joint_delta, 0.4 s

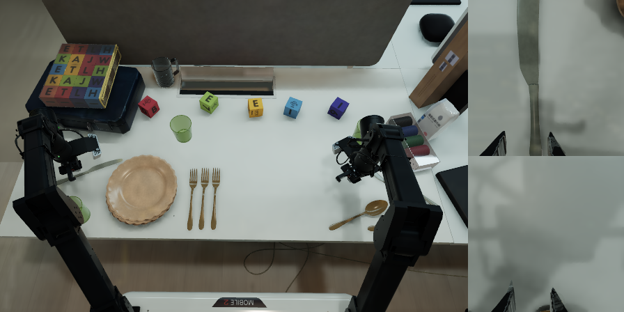R joints -7 118 103 -71 1 -34, 410 -345 73, 1 -2 -100, 48 -88 3, 23. L joints 26 133 126 -76 0 92, 426 525 71, 7 4 -100, -90 -42 -9, 28. Camera -2 4 958, 47 2 -88, 3 -100 -1

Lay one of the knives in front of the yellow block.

R368625702400515277501 L500500501498501500501
